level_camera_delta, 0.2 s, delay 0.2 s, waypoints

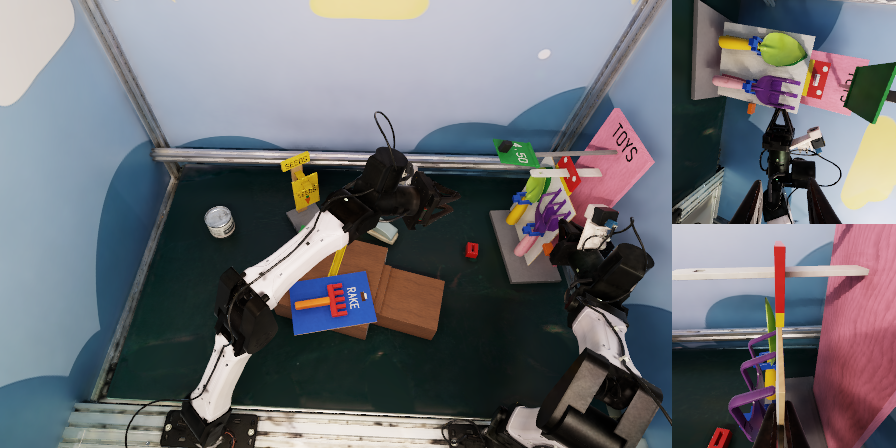R 489 725 485, -1 17 98, 100 6 0, 4. L 223 644 489, 93 30 20, 26 -94 22, 33. Camera 963, -1 83 56, 100 1 0

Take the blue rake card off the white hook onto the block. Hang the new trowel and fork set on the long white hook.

R533503501502496497496 L500499499500501499501
